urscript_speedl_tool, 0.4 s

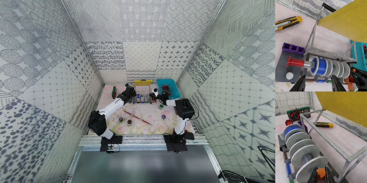R 157 761 570, -83 26 50, 52 1 85, 12. L -47 664 527, 22 60 77, 88 -47 11, 42. Camera 887, 0 77 63, 100 0 0

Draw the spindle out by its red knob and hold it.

speedl(in_tool([0.047, 0.000, -0.013, 0.00, 0.00, 0.00]), a=5) # right
rq_move(248) # right
speedl(in_tool([-0.017, -0.092, 0.025, 0.07, -0.17, -1.26]), a=5) # left
rq_move(138) # left
